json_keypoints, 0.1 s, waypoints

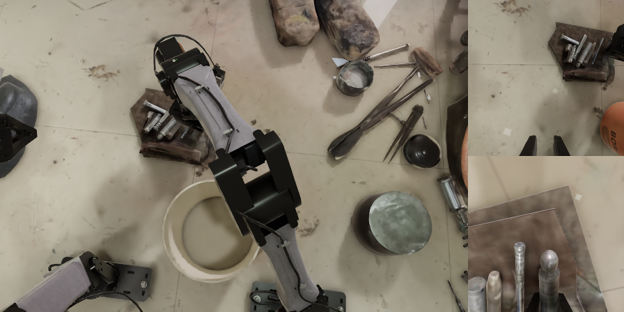R 373 55 33, 0 0 -100, -33 -95 0, 14. L 240 302 261, 43 -18 -89, 0 -98 20, 16. Camera 111 -59 749, 26 3 -97, 12 -99 0
{"right": {"points": [372.6, 55.5, 152.9, 378.6, 71.5, 32.9, 367.6, 39.5, 32.9]}, "left": {"points": [188.7, 323.8, 367.5, 239.8, 284.4, 264.8, 239.9, 319.2, 257.6]}}

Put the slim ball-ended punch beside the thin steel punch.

{"right": {"points": [372.0, 57.0, 143.2, 375.5, 69.7, 23.2, 366.5, 43.4, 23.3]}, "left": {"points": [189.4, 323.1, 367.5, 240.2, 284.6, 264.4, 240.3, 318.2, 257.6]}}
